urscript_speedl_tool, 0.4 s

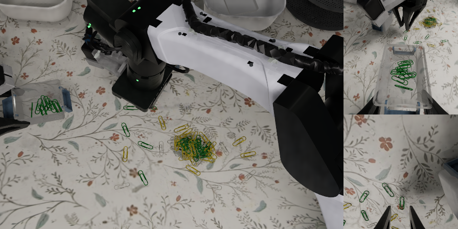R -20 670 290, -6 100 2, 49 1 87, 25. L -219 628 246, 78 58 21, 27 -1 -96, 56. Camera 704, 4 93 36, 100 -5 0

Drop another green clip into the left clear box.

speedl(in_tool([-0.007, -0.002, 0.026, 0.01, -0.06, 0.01]), a=5) # right
rq_move(184) # right
speedl(in_tool([0.000, 0.000, 0.000, 0.00, 0.00, 0.00]), a=5) # left
rq_move(216) # left
